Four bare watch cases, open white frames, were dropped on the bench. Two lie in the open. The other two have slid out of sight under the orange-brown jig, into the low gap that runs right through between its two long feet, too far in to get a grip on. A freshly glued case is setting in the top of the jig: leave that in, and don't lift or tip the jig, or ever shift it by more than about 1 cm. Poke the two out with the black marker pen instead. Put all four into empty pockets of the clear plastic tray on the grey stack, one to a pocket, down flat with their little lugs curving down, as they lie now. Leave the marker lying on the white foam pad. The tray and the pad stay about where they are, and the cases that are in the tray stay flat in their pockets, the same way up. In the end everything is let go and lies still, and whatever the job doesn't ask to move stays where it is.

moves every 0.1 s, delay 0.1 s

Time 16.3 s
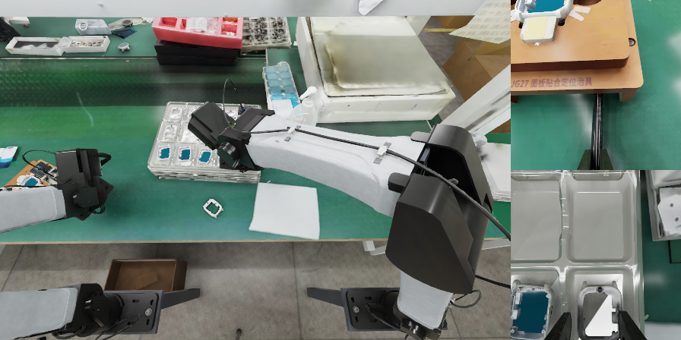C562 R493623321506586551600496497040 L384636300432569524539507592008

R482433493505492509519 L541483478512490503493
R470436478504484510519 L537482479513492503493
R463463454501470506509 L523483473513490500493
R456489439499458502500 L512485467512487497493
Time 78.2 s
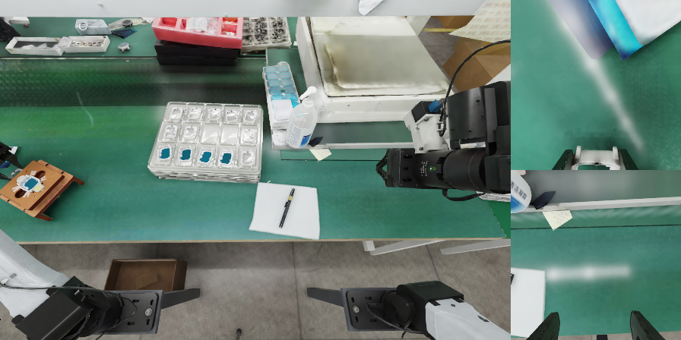C562 R571599299503586552600497499058 L329633321492600498547505588036

L548427558512509519500
L557436542510508515500
L570449519508513509500
L579456506508518506500
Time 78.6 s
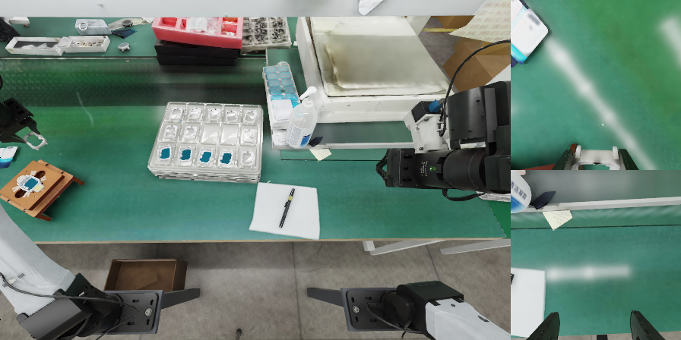C562 R571599299503586552600497499058 L345618340477597512560504580036

L584459495507522505500
L585461493508524505500
L585467492507525504500
L586472492505525503500
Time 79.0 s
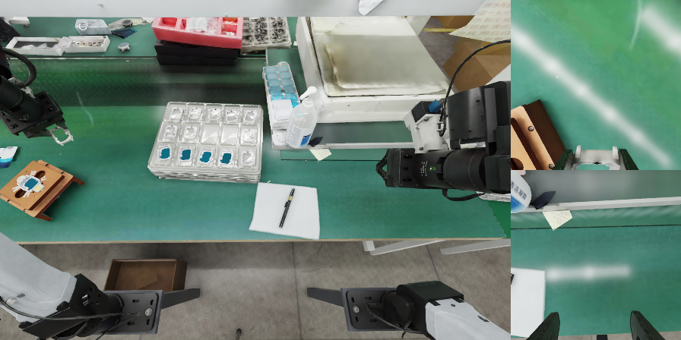C562 R571599299503586552600497499058 L375609337478595523578503562036

L586477491504525502500
L586479490504525501500
L581480487504522502500
L577481484504520504500
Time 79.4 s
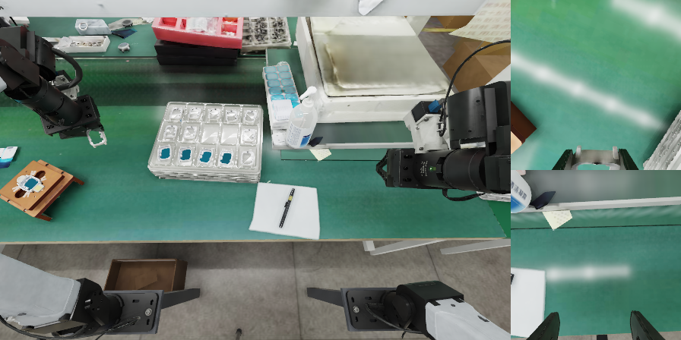C562 R571599299503586552600497499058 L399606333484595527591503541036

L578483486504518504500
L579484490504518503500
L577490500503515502500
L575495507502513501500
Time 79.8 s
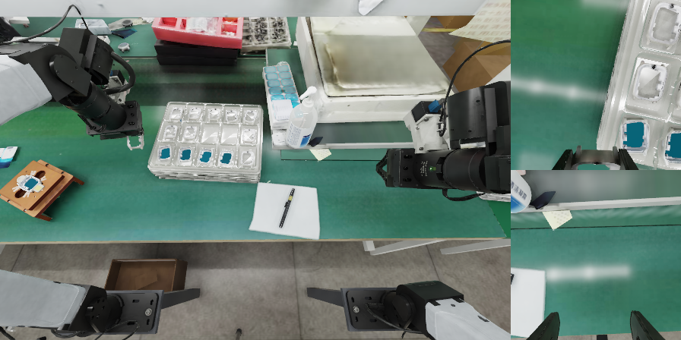C562 R571599299503586552600497499058 L426605330491595531599504516036

L569498511502510500500
L565501512501508500500
L557499513501505500500
L553497517502502500500
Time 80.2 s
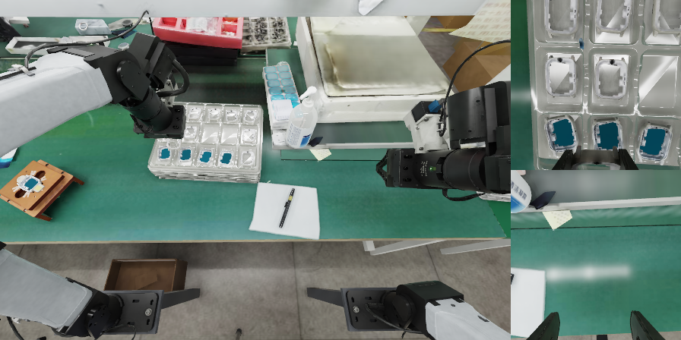C562 R571599299503586552600497499058 L449607331496596529600504499036

L546497521501500499500
L541499523500499497500
L526499528
L515499530501498498500
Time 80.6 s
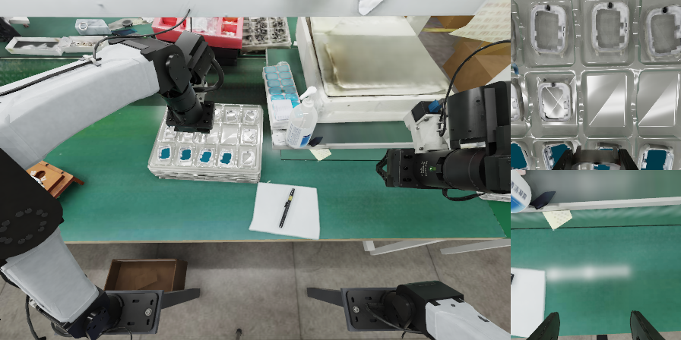C562 R571599299503586552600497499058 L463610337497596526600504496036

L509496526500499499500
L507495523
L504498514501499499500
L500500507
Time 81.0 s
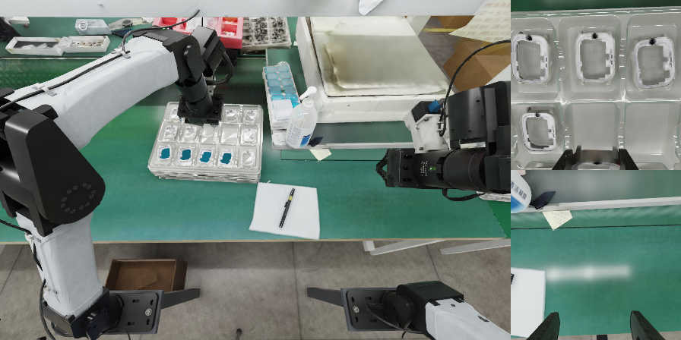C562 R571599299503586552600497499058 L466612344497597524600504496036

L500498503
L501497502
L500497502
L500497502
L500497502
L500497502
L500497502
L500497502
L500497502
L500497501
L500497501
L500497501
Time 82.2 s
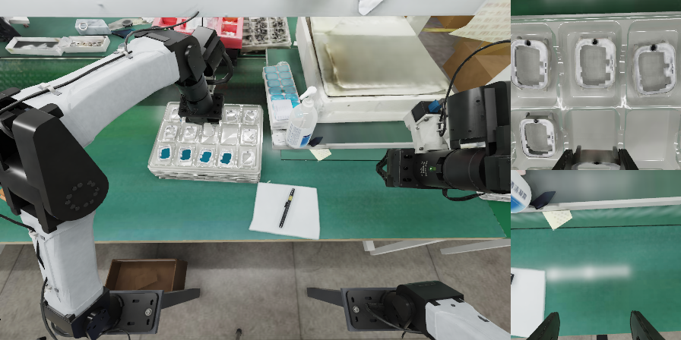C562 R571599299503586552600497499058 L466613345497597524600504496036

L500498501
L500497501
L500498501
L500497501
L500498501
L500497501
L500497501
L500497501
L500497501
L500497501
L500498501
L500498501
L500498500
L500498500
L499504500
L498510501500498500500
L497513499
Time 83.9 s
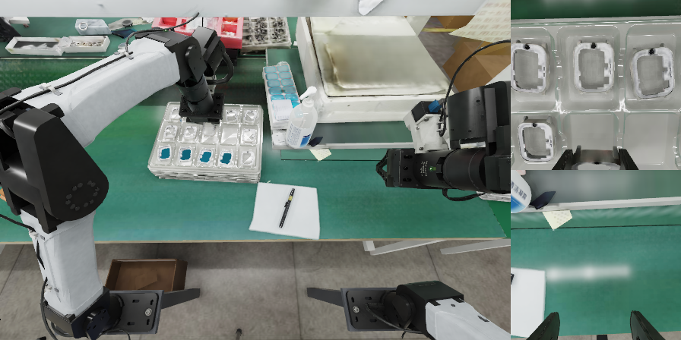C562 R571599299503586552600497499058 L466614346498597525600503496036

L497512500
L498509499
L498504499
L499502499
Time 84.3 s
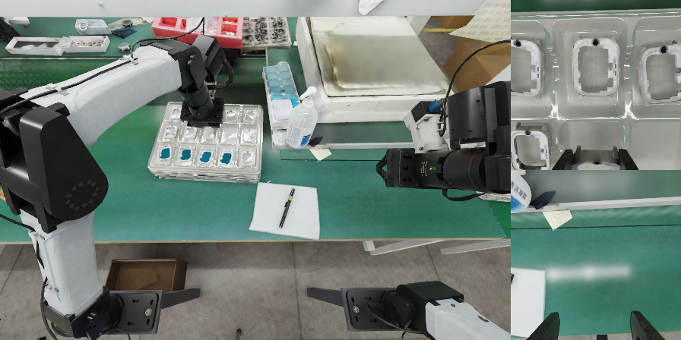C562 R571599299503586552600497499058 L466617346497597524600504497036

L499501499
hold
hold
hold
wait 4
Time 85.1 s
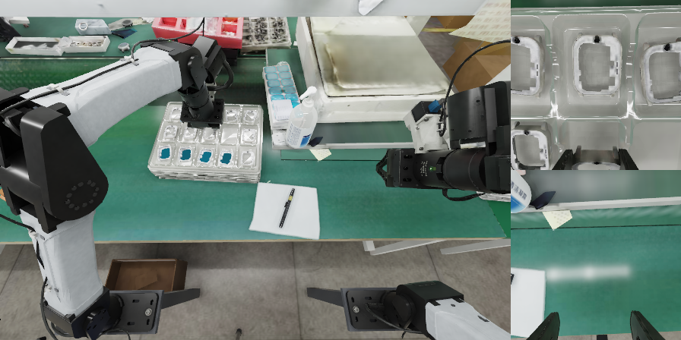C562 R571599299503586552600497499058 L466617345497597524600504497036

hold
L498501501500500500514
L498503501
L498503500500500500496
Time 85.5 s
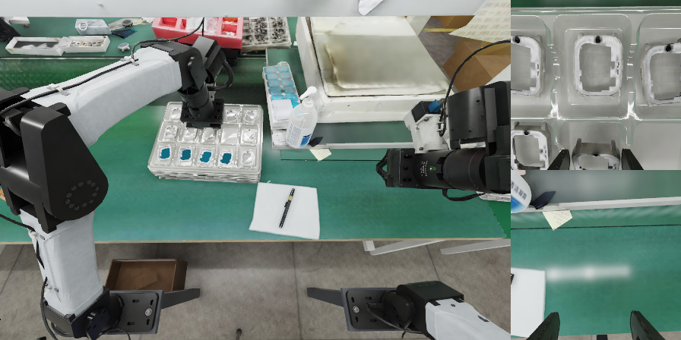C562 R571599299503586552600497499058 L466618346497597524600503498049

L499502499500501500490
L500484495504502501500
L502467492508502501500
L502454478512501500500
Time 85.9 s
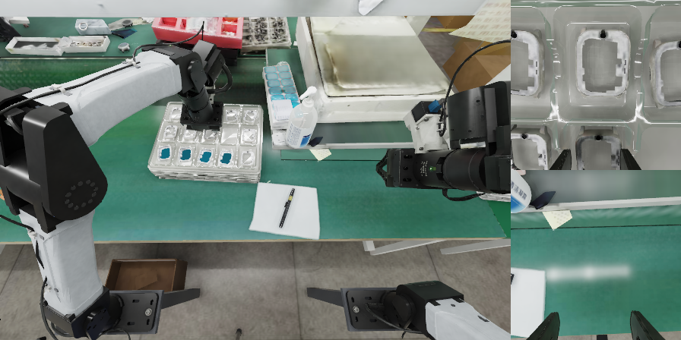C562 R571599299503586552600497499058 L465619344496597523600504498039

L502445467517498499500
L505448451517499499519
L507456443517499500519
L505474450512499501509
